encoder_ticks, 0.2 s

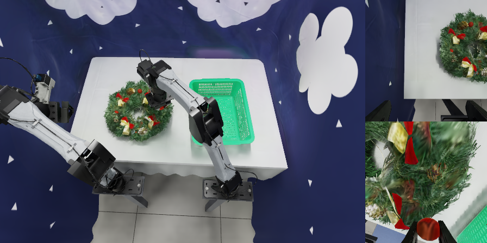R joints 43 127 122 -82 0 13, 321 71 131, 3 4 -100, 49 -87 -2, 26. L joints 61 76 95 -92 29 57, 186 397 307, 55 -1 -83, 0 -100 1, 92. Camera -171 -43 953, 46 2 -89, 4 -100 1
2541,3494,3436,1114,2043,2201,26,2743,2918,3131,1006,2381,2691,92

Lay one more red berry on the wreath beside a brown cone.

2548,3483,3421,1135,2035,2220,0,2743,2918,3131,1006,2381,2691,92
